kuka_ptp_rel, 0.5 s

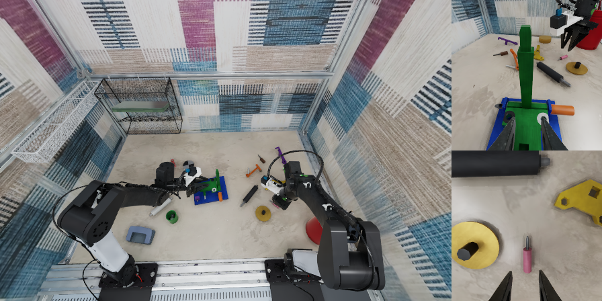R joints -3 80 46 -47 -9 -48, 252 -291 54, 16 14 -98, 72 -70 2, 27. L joints -22 104 41 36 52 22, 328 26 100, 21 -94 -28, -98 -22 0, 27. Camera -45 -60 794, 62 -1 -78, -3 -100 -1

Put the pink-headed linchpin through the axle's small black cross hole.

R: PTP_REL {A1 0.15, A2 0.08, A3 0.21, A4 -0.28, A5 0.06, A6 0.13}
R: GRIP(28.0)
L: GRIP(27.8)
